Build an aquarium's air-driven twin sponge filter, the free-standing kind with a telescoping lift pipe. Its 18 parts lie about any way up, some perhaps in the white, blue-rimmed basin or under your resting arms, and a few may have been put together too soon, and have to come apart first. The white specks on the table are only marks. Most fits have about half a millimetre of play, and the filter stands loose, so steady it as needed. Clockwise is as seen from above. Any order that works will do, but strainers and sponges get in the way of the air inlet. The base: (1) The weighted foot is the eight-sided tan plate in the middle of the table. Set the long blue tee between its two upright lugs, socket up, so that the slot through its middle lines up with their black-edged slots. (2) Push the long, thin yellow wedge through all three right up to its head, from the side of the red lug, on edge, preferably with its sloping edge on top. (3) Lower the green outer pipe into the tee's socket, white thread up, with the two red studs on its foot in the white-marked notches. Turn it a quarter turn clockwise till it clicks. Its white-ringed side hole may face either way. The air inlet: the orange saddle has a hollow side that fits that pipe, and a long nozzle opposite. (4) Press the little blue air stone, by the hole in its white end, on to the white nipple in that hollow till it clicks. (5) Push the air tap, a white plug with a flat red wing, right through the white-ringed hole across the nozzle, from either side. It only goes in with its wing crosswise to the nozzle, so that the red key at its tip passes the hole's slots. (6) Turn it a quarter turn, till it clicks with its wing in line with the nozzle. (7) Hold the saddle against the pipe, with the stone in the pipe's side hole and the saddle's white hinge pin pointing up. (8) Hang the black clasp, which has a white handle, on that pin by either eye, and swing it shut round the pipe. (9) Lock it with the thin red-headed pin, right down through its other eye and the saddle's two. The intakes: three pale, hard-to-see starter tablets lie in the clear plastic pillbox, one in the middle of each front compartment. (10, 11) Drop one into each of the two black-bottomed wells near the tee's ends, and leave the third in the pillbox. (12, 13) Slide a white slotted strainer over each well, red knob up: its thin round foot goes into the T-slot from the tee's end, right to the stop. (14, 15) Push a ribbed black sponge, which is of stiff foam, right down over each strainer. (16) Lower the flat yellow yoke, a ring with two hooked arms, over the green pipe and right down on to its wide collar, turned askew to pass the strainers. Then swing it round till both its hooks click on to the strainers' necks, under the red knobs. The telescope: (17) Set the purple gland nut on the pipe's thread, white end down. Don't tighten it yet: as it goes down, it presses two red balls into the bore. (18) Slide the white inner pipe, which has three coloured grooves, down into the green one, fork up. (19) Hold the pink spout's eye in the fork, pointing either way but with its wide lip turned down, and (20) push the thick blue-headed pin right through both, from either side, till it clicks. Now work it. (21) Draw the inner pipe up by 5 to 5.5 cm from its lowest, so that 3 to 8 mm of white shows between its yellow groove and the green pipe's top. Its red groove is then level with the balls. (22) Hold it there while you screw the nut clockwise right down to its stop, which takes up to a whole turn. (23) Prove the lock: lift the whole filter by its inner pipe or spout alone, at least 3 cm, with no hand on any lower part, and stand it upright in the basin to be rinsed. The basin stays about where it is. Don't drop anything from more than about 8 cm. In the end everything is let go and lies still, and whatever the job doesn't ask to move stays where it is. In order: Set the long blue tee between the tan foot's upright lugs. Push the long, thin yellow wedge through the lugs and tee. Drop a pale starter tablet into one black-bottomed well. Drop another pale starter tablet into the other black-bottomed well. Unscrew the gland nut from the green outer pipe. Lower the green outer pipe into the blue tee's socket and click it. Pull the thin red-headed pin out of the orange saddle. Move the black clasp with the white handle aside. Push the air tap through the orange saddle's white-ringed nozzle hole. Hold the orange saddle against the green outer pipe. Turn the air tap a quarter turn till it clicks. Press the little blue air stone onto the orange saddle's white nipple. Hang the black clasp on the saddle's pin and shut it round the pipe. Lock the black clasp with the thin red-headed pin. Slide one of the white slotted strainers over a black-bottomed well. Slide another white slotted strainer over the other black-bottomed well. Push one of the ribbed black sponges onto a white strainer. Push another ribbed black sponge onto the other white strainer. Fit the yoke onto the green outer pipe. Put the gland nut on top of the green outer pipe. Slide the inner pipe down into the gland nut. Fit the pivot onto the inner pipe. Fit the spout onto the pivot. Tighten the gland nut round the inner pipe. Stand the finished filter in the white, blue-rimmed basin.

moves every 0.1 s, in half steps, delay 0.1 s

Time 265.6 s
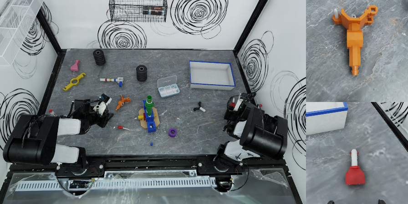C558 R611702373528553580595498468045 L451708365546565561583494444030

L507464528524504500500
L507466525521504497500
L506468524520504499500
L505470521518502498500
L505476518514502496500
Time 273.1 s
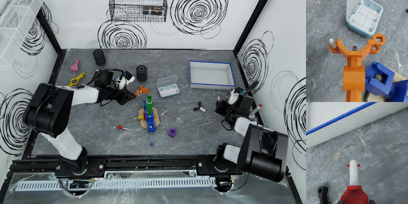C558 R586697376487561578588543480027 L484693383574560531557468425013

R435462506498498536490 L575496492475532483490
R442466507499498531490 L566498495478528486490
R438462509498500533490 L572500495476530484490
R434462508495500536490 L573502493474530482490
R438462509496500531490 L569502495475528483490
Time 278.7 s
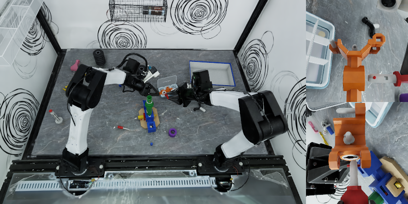C558 R522687378422555530533576444027 L512697387588547490524439425013

R500496500
hold
hold
hold
R500500500
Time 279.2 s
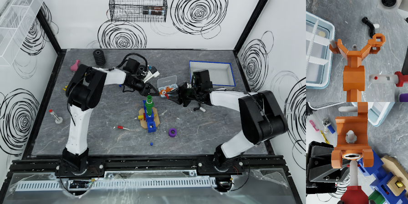C558 R522687378422555530532577444027 L512697387588547490524439425013

R500502503
R499504504
R499506507
R499506507
R498506509
R498504509
R498504509
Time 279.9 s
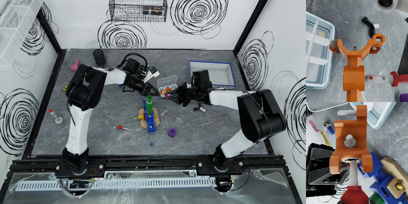C558 R522688379422555529532576444027 L512697387588547490524439425013

R498504509
R498506509
R498506509
R498508509
R499506507
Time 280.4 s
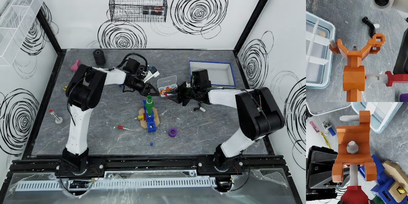C558 R521688380421554530532577444027 L512697387587547490524439424013

R499504504
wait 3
R500504503
R499506504
R499508507
R498508509
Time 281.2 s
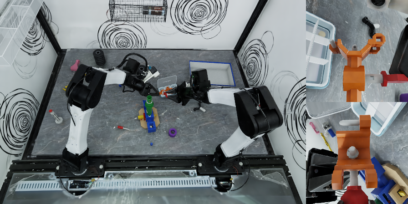C558 R521689381421554530532577444027 L512697387587547490524439424013

R498510509500498500490
R498510511
R498512511
R498512509
R499508504
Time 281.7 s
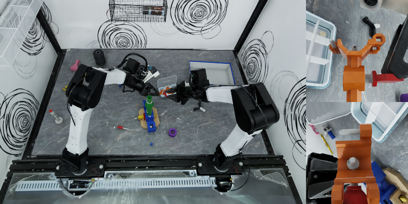C558 R520691383421554529532576444027 L512697388587548490524439424013

R500504503
hold
hold
hold
hold
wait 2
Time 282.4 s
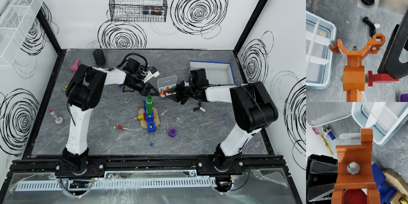C558 R520691384421554529532577445027 L512697388587548490524439424013

R501502499500500500515
R501502499500500500515
R501502499500500500511
hold
hold
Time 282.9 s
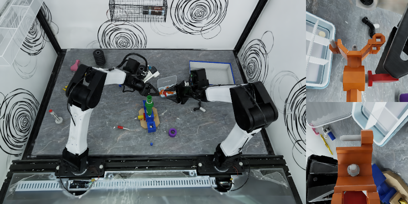C558 R520691384421554529532577445040 L512697387588547490524439424013

hold
R497502497503506494500
R494502497505514491500
R494502500510526482500
R496502499514536478500
R499494504520544475500
R506492514523550475500
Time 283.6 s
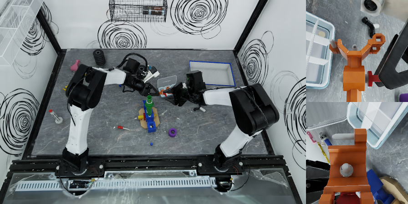C558 R518693383430560540535576446040 L512697387588547490524439425013

R511494518523552475500
R517494520524554473500
R520494520524556473500
R521492519524558473500
R524490519524558473500
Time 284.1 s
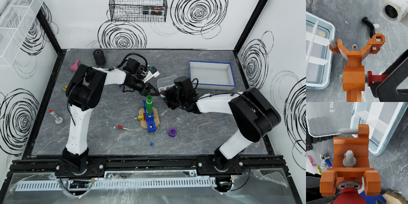C558 R516694383453564561536577447040 L512697387588547490524439425013

R526490518524558473500
R527492521520546480500
R528494517512534487500
R529496513507524493500
R520494507504516496500
